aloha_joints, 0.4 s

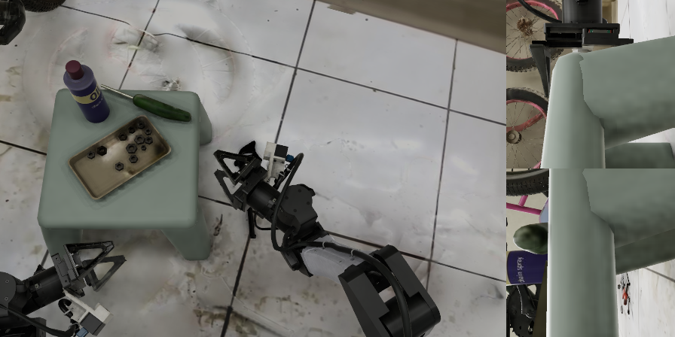R joints 29 107 43 61 -20 90, 400 -20 170, 65 76 -4, -4 -2 -100, 92. L joints 7 62 4 56 70 90, 226 177 170, 45 -89 -1, -4 -1 -100, 92. Camera 29 -3 1071, 38 -8 -92, -3 -100 8
[0.120, 1.089, 0.062, 0.984, 1.227, 1.568, 1.00, 0.511, 1.864, 0.751, 1.061, -0.350, 1.569, 1.00]

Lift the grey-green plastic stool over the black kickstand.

[-0.083, 1.104, 0.109, 0.975, 0.782, 1.566, 1.00, 0.593, 1.948, 0.889, 1.025, -0.266, 1.572, 1.00]
